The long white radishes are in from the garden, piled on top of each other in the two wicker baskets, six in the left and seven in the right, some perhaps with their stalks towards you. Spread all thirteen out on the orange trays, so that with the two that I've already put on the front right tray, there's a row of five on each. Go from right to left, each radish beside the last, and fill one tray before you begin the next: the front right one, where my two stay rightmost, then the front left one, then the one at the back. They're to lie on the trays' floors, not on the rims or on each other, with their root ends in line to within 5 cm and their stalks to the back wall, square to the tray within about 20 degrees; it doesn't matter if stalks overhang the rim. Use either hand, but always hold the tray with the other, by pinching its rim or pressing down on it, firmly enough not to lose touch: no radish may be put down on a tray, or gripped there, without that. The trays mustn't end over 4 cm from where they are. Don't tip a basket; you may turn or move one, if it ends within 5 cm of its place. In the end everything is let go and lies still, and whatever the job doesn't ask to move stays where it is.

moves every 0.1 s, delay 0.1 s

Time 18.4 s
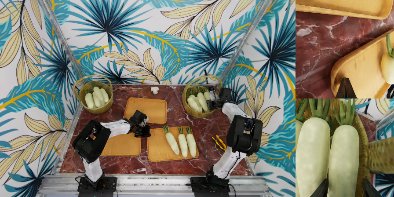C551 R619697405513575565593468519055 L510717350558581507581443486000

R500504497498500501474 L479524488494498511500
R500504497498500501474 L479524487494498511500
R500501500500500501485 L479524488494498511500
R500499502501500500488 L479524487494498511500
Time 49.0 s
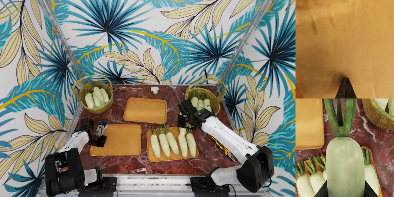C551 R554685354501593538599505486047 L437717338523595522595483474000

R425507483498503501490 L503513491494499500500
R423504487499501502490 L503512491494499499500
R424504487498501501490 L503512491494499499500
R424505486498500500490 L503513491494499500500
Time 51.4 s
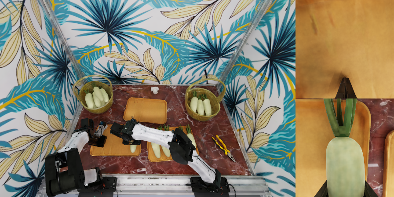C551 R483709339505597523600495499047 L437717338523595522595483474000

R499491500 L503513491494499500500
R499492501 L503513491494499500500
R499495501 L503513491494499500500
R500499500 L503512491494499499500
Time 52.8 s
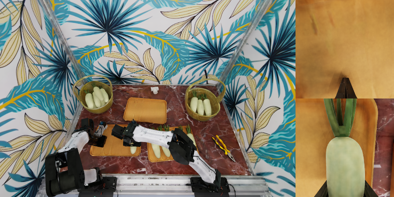C551 R483713338502597524600498499047 L437717338523595522595483474000

R501510503500500499514 L503513491494499500500
R502510502500500498509 L503513491494499500500
R502509502500500498507 L503513491494499500500
R503509502 L503512491494499500500
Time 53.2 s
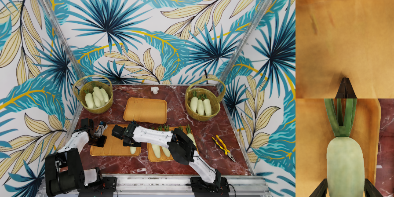C551 R483714339501597524600499498057 L437717338523595522595483474000

R503509502 L503512491494499500500
R503509502 L503513491494499500500
R503509502 L503513491494499500500
R506496499499501497500 L503513491494499500500
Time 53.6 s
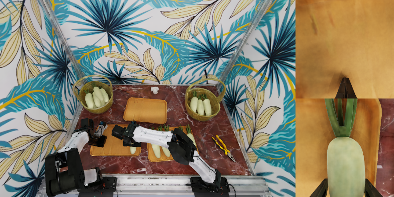C551 R482714339501597524600499498056 L437717338523595522595483475000

R509484496498501495500 L503513491494499499500
R508468494498501495500 L503507494497500498500
R504454492 L503501496500501497500
R498455493499498501500 L502491494499500497500
R496462493499495504500 L503480493498500497500
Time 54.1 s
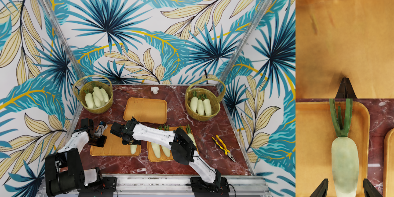C551 R482706339502597524600498498056 L437717338523595523595483474000

R495472501497488512500 L503463494497499497500
R491472510496481521500 L503448498498498497500
R495475525495476532500 L500447509501493498500
R496478540496474540500 L498453515502488498500
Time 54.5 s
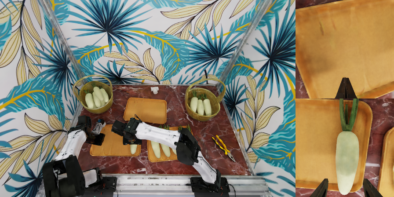C551 R483702336497598520600502506056 L436709338523595523595483475000

R500488546495477540500 L494462530504478498500
R497492544495479539500 L490465546507470500500
R493494534496483532460 L486462563511464502540
R494493525497487526460 L482459575514460504540
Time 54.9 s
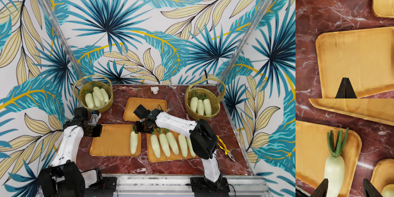C551 R493704353464593507592535517048 L434694348516593534599486492007

R492489516499492518462 L478457582517459507540
R494491512500496511483 L477457584518459509540
R494492506500498507495 L478461582518462510540
R494493503500498505500 L479464580517464511527
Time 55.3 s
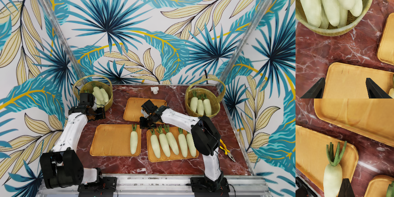C551 R494704358451587503586547519000 L430683371495588548597493523074

R494494502501498505500 L482469571514469511511
R495494503501498504500 L485473563512474511500
R495494503501498504500 L490479549509480509500
R495494503501498504500 L493484539507485508500
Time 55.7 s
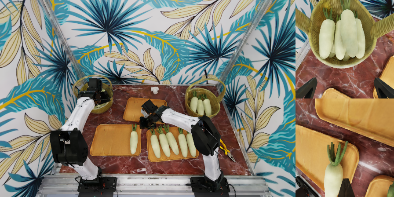C551 R494704358451587503586548519000 L427674393473580554589499546093

R495494502501498504500 L497490525504491505500
R496495502501499503500 L501495517502495503500
R497496502 L502499509501497502500
R499497501 L502500507
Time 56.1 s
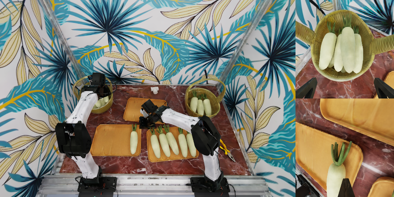C551 R492703358448585502584550521000 L426671401466576555585501552093

R499498501 L502501506
L502501506
L502501506
L502501506
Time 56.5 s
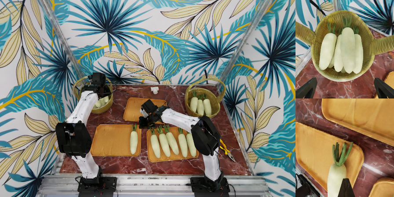C551 R492703358448585502583551521000 L426671401465576555585501552093

L502500505
L501499504
L500498502
hold
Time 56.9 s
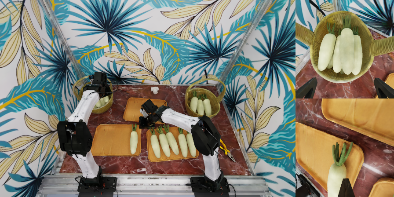C551 R492703358448585502583551521000 L426672402464576555585501553093

hold
hold
hold
R498507503501499501500 L501502508507501497472
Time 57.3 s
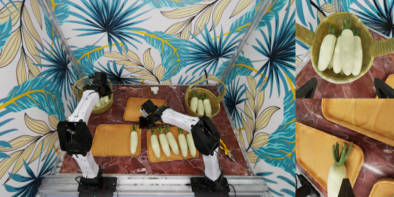C551 R492703358448585502583551521000 L426671403464575555584501554093

R496516506502498501500 L501504515514501494472
R495529505 L497512518521501493485
R495543503500499500500 L494513519527501493500
R499547497497500497500 L489511520526500497500
